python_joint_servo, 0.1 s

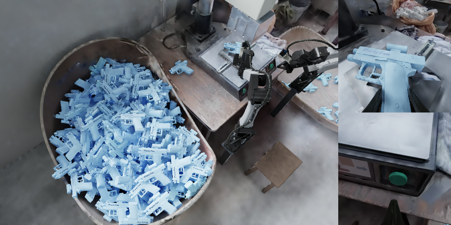R joints 49 31 18 -42 21 27, 164 -226 78, 63 17 -76, 26 -97 0, 0. L joints -44 102 57 20 0 0, 367 -35 155, 65 -63 -42, -70 -72 0, 39. Camera -111 961 1319, 35 -30 -89, -65 -76 0
right.servo_j([0.859, 0.540, 0.315, -0.732, 0.375, 0.470])
right.gripper.move(0.000)
left.servo_j([-0.765, 1.773, 0.999, 0.345, 0.003, 0.003])
left.gripper.move(0.039)

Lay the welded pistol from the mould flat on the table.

left.servo_j([-0.683, 1.749, 0.971, 0.345, 0.003, 0.006])
left.gripper.move(0.000)
